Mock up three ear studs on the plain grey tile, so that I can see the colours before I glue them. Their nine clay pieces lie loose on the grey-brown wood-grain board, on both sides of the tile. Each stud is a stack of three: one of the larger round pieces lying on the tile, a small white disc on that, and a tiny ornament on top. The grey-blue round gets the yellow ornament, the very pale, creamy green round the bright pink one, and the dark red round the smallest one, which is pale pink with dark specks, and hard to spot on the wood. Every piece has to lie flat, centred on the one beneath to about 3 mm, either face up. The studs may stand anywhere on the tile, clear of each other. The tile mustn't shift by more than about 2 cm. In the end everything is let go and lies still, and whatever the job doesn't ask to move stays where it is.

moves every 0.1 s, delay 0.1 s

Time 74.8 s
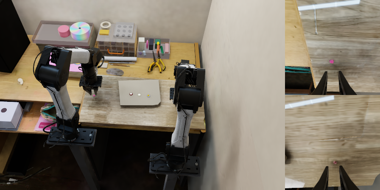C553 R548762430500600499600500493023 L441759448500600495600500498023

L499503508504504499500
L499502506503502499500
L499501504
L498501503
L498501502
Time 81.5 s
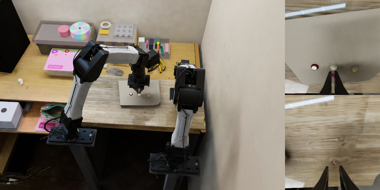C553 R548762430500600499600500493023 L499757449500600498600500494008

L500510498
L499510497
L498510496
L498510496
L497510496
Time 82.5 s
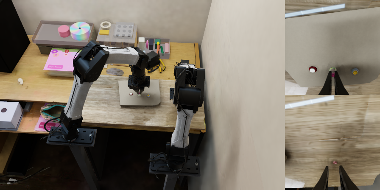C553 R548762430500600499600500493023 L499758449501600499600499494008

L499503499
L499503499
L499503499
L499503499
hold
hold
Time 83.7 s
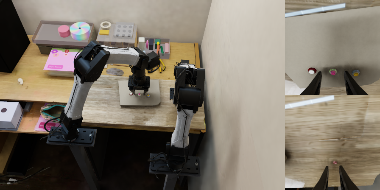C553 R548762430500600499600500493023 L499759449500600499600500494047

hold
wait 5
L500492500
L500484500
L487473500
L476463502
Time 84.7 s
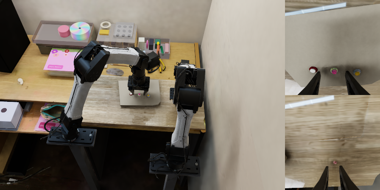C553 R548762430500600499600500493023 L498759448499600497600501494050

L455456504
L438452505
R501504499 L426456505
R502509499 L425463503501503499500
R502511499 L426469501501505500500
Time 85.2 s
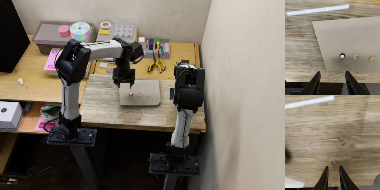C553 R548762430500600499600500493023 L479746450500600498600500498050

R502513498 L426471500500506500500
R502512499 L434474499501506500500
R501511499 L442477498501506500500
R501509499 L459483496501507500500
R501507499 L471487497500507500500
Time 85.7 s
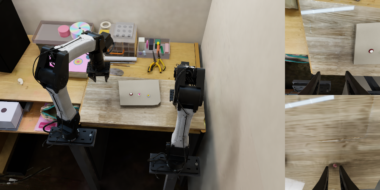C553 R548764429500600498600500493023 L452737451500600498600500499050

R501506499 L484491497501506499500
R501505498 L492493497501505499500
R501505498 L496493498502504499500
R501505498 L498492498502503499500
R501505498 L498492499502502499500
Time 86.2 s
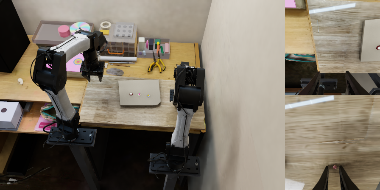C553 R548765430500600499600500493023 L447736451499600496600500495050

R501503498 L498492499502501499500
L498493500
L499495500
L499498501
hold
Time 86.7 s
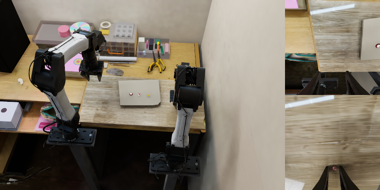C553 R548766429500600498600500493023 L446735450500600498600500493050

hold
hold
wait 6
R500501499500500500477
R500501499500500500477
R502501499500500499492
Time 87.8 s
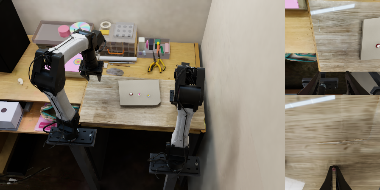C553 R548766429499600499600501493007 L446735450500600498600500493050

R501501499500500499494
R501501499499500499494
R501501498499500499494
R501489499
R501477499
R487464504
R473452512
R450450524504500500494
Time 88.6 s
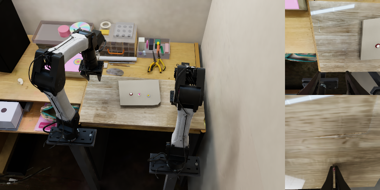C553 R547763428501600495600499494006 L446734450500600498600500493050

R433455527505501501494
R425467524503503502494
R424475522501505502494
R425485522499507502494
R424490522499507502494
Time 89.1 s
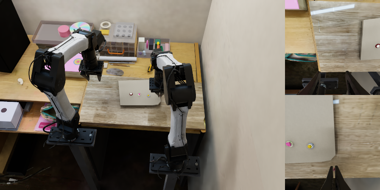C553 R521751438502600500600498499006 L446734450500600498600500493050

R427495521500507502494
R430498520500507502494
R443504516500506502494
R455507512500506502494
R472507506500505502494
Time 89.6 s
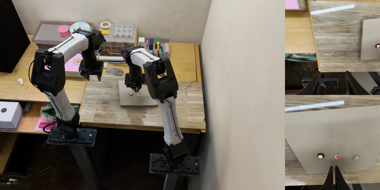C553 R495755446503600499600497498006 L446734450500600498600500493050

R481504505501504503494
R486498505502503503494
R487494506503502504494
R488493505502502504494
R488493504502501503494
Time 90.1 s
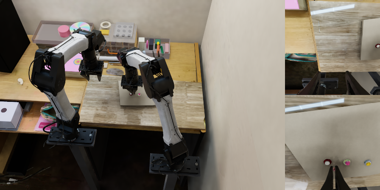C553 R492758447503600497600497494006 L446734450500600498600500493050

R489493504502501503494
R489493504502501503494
R489493504502500503494
R492494504
R496497502
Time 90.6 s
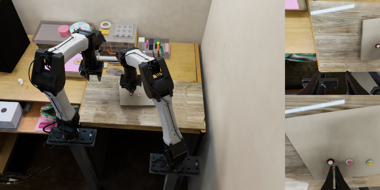C553 R490757447502600499600498493006 L446734450500600498600500493050

hold
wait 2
R499504500
R498508500
R498510500
R499511499
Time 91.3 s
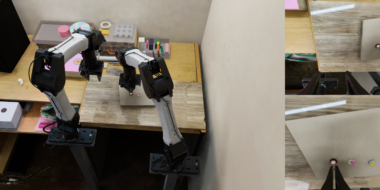C553 R489757448500600500600500493006 L446734450500600498600500493050

R500509498
R501507497
R501507495
R502507495
R502506495
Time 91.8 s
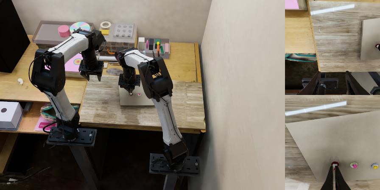C553 R488759449500600500600500493006 L446735450500600498600500493050

R501504497
R500501499
R500500500
hold
hold
R500500500500500500520
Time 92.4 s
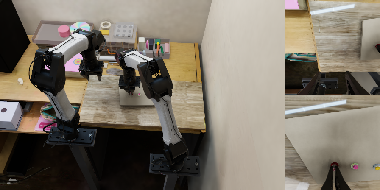C553 R488760448501600499600499494006 L446735450500600498600500493050

R500500500500500500520
R500500500500500500516
hold
hold
hold
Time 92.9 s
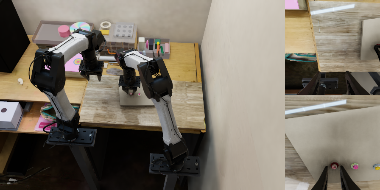C553 R488760448501600499600499494025 L446735450500600498600500493050

R500492500
R500484500
R504474496500500500524
R506465492500500501524
R518460477501500501513
R528454465
R533459460503500501500
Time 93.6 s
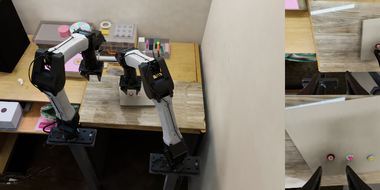C553 R491755443502600496600498494049 L446735450500600498600500493050

R531468465503500501500
R523481477
R518489483
R510491493
R506490499503499502500
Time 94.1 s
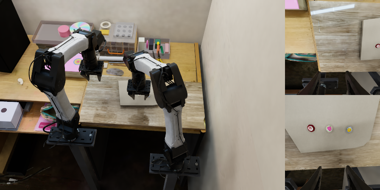C553 R500748430502600496600498493049 L446735450500600498600500493050

R503489503504499502500
R503489503504499502500
R503489503503499502500
R503488503503499502500
R502490502503499501500
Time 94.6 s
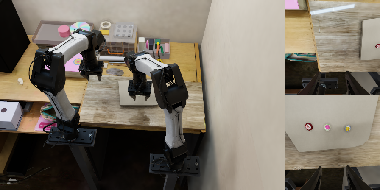C553 R501747430501600497600498493049 L446735450500600498600500493050

R501493501
R500497500
hold
hold
hold
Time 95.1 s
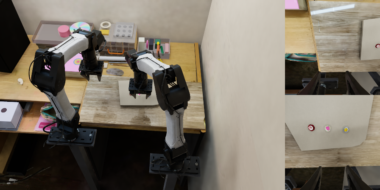C553 R502745430500600499600500494049 L446735450500600498600500493050

hold
hold
hold
hold
hold
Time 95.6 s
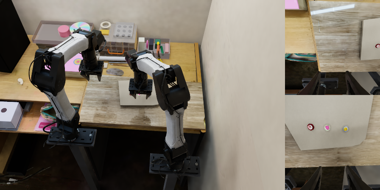C553 R502745430501600499600499494049 L446735450500600498600500493050

hold
hold
hold
hold
hold
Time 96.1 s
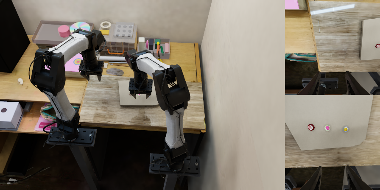C553 R502745430500600499600500494049 L446735450500600498600500493050

hold
hold
hold
hold
hold
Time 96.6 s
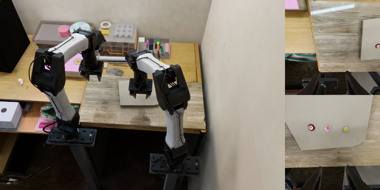C553 R502745430500600499600500494049 L446735450500600498600500493050

done
